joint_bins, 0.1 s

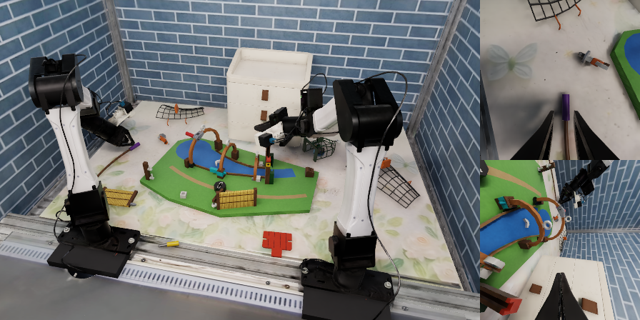R joints 19 104 57 16 -51 -109, 387 -41 159, 27 91 -32, 19 27 94, 0. L joints 28 111 62 -19 33 46, 396 420 37, 54 -33 -78, -43 -90 8, 29. Camera -467 -153 704, 77 15 -62, 20 -98 0

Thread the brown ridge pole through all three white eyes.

128 128 128 128 128 128 0 128 129 128 130 128 128 84
